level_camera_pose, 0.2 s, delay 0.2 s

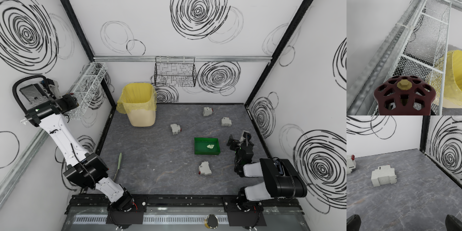R 420 787 476, 28 24 93, 95 5 -30, 93. L -494 483 502, -16 51 85, 92 -23 31, 31. Camera 888, 0 76 65, 100 0 0
R605697369528524593595505470093 L377621375484551585592477531031

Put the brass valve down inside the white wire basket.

L378622376484550585594480529000
